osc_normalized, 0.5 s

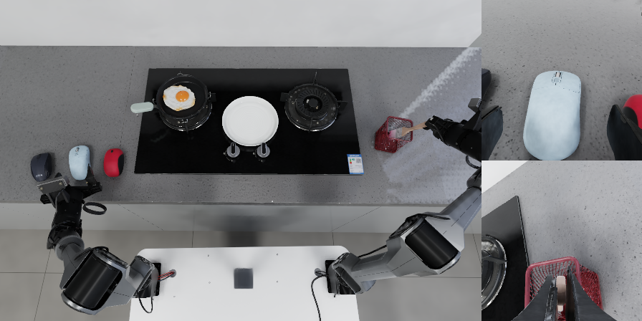R 372 -515 171, 73 15 -66, -26 -84 -48, 5. L 282 489 62, 89 25 -39, 24 -97 -6, 79. Camera -3 4 893, 36 0 -93, -1 -100 -1

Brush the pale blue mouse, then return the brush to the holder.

[0.024, 0.083, -0.187, 0.012, 0.016, 0.016, 1.00, 0.000, 0.000, 0.000, 0.000, 0.000, 0.000, -0.61]
